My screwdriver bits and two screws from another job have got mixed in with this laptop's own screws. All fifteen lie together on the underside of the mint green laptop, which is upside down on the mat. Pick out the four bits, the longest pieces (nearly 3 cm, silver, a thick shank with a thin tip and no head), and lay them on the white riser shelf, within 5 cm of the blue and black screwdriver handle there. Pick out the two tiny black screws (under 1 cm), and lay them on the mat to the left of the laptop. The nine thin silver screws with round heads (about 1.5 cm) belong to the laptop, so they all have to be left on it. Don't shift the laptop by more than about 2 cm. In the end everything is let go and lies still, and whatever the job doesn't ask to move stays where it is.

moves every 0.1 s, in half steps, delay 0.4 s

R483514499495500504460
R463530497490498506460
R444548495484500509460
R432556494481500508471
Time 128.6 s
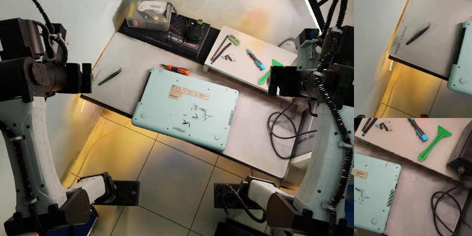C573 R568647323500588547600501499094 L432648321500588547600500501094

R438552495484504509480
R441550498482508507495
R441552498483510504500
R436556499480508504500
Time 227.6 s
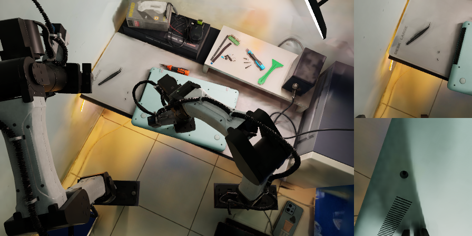C573 R503717312500600500482500598009 L432648321500588547600500501094

hold
R502480499
R502462499
R502432499
R500402500
R500412500
R506434495
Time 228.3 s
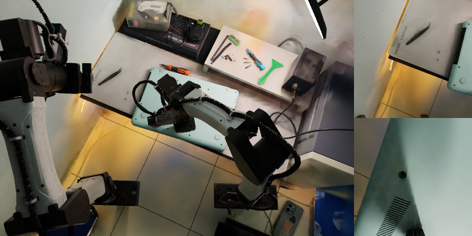C573 R503717312500600500482500598003 L432648321500588547600500501094

R511458488
R509468489
R506468495
R503468497
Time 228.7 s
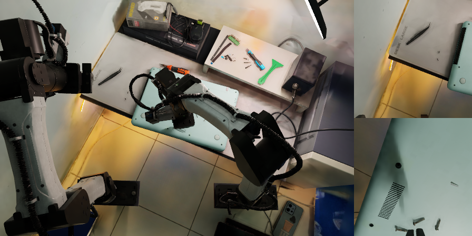C573 R502709314500600500482500598003 L432648321500588547600500501094

R502470499
R498476501
R498488501
hold
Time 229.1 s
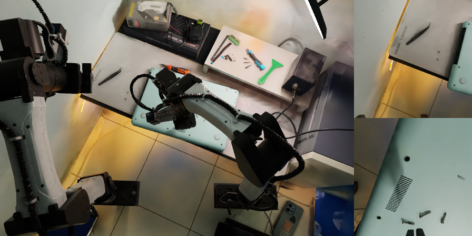C573 R503708312502600499482502598002 L432648321500588547600500501094

hold
hold
hold
R515494518501508502498
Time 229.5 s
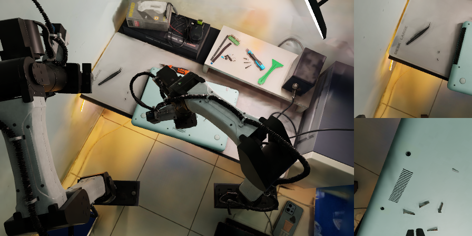C573 R503704312500600500482500598002 L432648321500588547600500501094

R533486533503518500498
R548478548504526502498
R563472559505532503498
R565470558505530503498
R565468555505528503498
R565468555505528503498
R566468557507528502498
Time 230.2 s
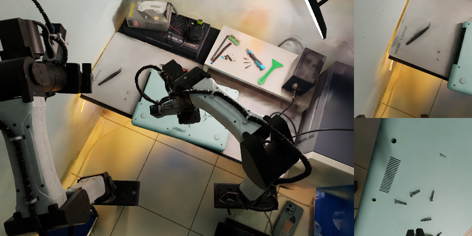C573 R507703317500600501489499599002 L432648321500588547600500501094

R549478540504520502498
R549482540503518500498
R553486544503520500498
R566484557504524502498
